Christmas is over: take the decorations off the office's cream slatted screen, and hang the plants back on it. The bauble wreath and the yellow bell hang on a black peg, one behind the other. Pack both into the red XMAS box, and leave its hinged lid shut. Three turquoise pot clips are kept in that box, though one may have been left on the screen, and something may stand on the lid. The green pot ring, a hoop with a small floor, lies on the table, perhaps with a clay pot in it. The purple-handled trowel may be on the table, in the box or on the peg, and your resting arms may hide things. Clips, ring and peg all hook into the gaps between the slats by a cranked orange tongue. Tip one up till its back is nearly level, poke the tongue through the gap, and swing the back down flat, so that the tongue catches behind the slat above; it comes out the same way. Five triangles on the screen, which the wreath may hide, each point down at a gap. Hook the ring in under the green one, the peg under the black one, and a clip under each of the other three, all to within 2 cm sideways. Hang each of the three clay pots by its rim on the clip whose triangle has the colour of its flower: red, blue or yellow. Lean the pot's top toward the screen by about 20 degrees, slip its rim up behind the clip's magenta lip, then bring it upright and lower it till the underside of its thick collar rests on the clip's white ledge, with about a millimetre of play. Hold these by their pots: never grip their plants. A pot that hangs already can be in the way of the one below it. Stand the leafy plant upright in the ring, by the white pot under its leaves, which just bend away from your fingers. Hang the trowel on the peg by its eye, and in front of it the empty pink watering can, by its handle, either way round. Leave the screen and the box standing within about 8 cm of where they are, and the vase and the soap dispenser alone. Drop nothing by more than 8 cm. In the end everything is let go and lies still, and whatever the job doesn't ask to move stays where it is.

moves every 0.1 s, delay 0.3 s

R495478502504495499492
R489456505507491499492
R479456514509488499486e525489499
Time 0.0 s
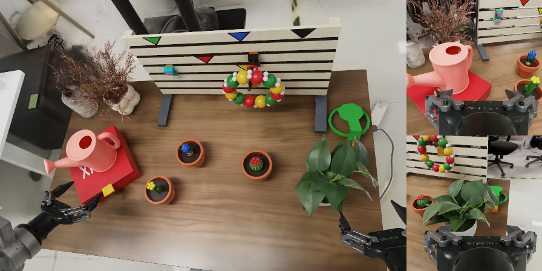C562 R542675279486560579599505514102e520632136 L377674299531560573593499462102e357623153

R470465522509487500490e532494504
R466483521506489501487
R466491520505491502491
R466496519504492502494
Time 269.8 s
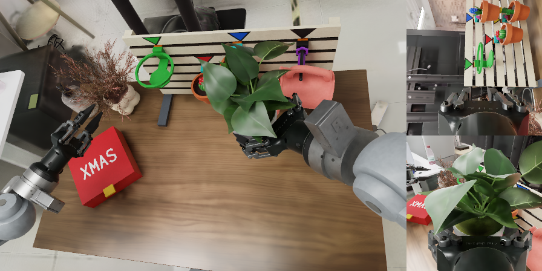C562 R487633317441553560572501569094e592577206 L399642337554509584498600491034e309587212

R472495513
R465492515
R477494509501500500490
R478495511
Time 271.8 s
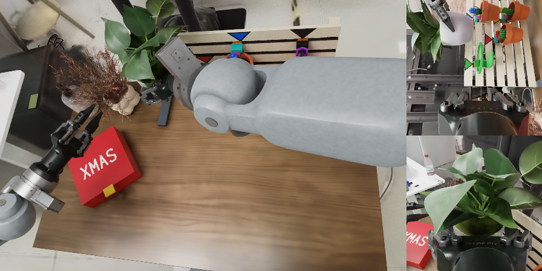C562 R440628349441554560572501569094e566566268 L399642337554509584498600491034e309587212

R482503527
R479503530
R488501520
R494507511
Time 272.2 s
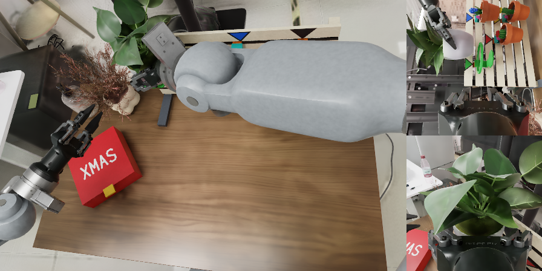C562 R433629358441553561572501569094e559568275 L399642337554509584498600491034e309587212

R495515507
R496520504e496517506
R498518502e498517503
R499509500
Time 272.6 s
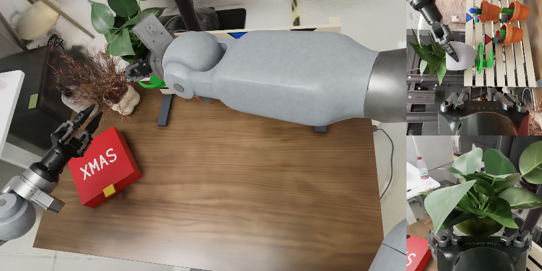C562 R428632365442553562572500569094e552571280 L399642337554509584498600491034e309587212

R499505501
R499506501
R499506501
R499506500
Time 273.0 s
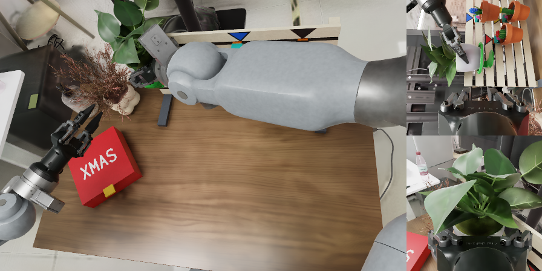C562 R428638366442554561572500569094e552575281 L399642337554509584498600491034e309587212

R499504501
R500506500
R499505500
R499505500
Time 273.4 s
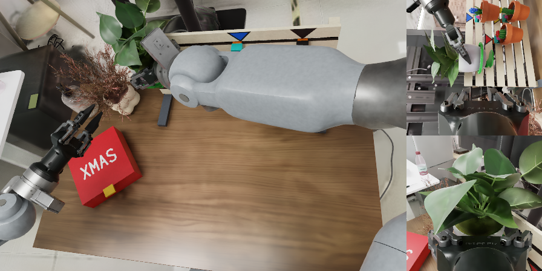C562 R428640366441553561572500569094e551577281 L399642337554509584498600491034e309587212

R499506501
R499504501
R499502500
hold
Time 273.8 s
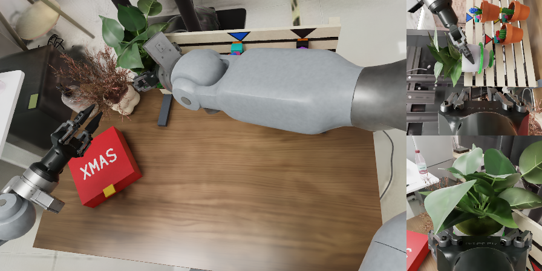C562 R428643366442553561573500569094e551578281 L399642337554509584498600491034e309587212

hold
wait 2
R499500500500501500514
R499500500500501500508
R498500499499500500507
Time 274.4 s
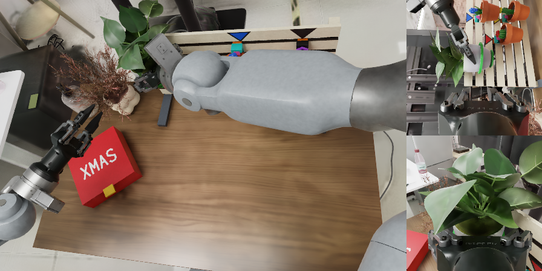C562 R428644366442553561573500569094e551578282 L399642337554509584498600491034e309587212

hold
hold
hold
hold
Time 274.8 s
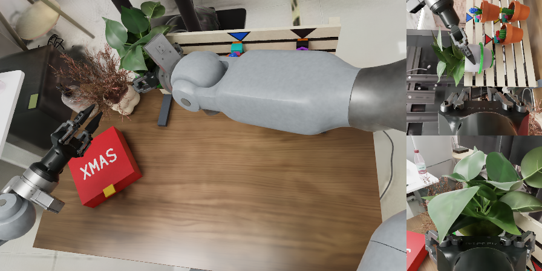C562 R428643366442553562573501569100e551578281 L399642337554509584498600491034e309587212

R511491489
R521481478
R525475473
R524476471e531496474
R524476470e531498471
R524476471
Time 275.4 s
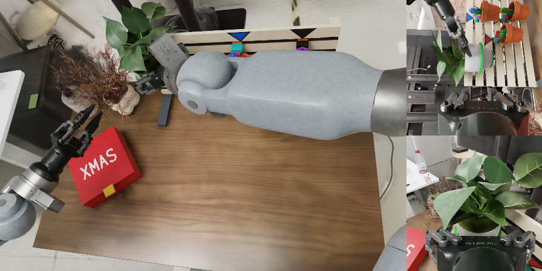C562 R433639361442554561573501568101e557576277 L399642337554509584498600491034e309587212

R519485475
R515494482
R511500486
R509501490
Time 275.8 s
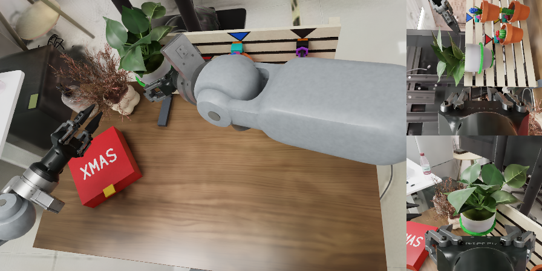C562 R443630350442554561573501568101e568574267 L399642337554509584498600491034e309587212

R507501491
R506501493
R505501494
R505501495
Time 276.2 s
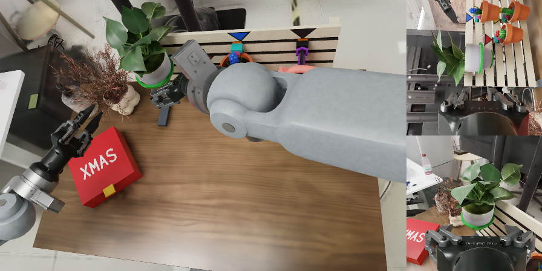C562 R447629345442553562573501568101e573573262 L399642337554509584498600491034e309587212

R505501494
R505501494
R504501495
R502502497
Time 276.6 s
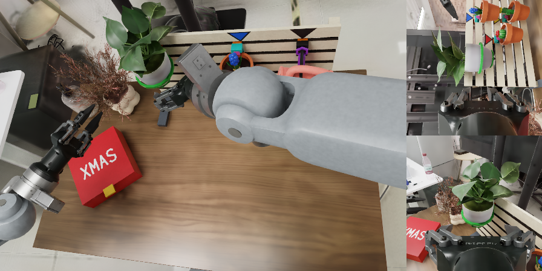C562 R449629343442553562573501568101e575573259 L399642337554509584498600491034e309587212

R501502499
R501502499
hold
hold
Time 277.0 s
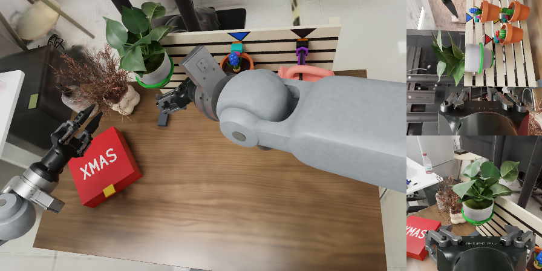C562 R450629342442553562573501568101e576573258 L399642337554509584498600491034e309587212

hold
hold
hold
hold
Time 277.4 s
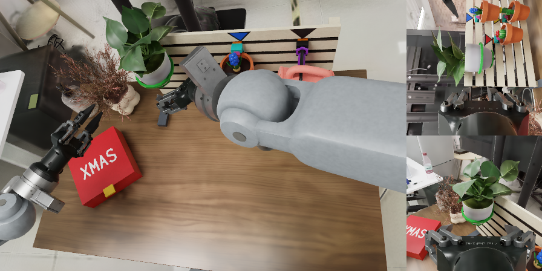C562 R450629342442553561573501568101e576573258 L399642337554509584498600491034e309587212

hold
hold
hold
hold
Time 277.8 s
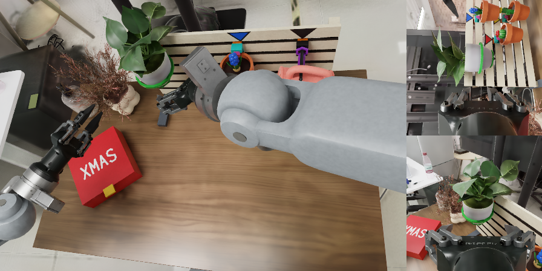C562 R450629342442553561573501568101e576573258 L399642337554509584498600491034e309587212

hold
hold
hold
hold
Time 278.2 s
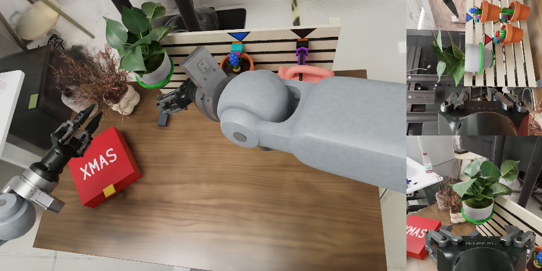C562 R450629342442553561573501568101e576573258 L399642337554509584498600491034e309587212

done
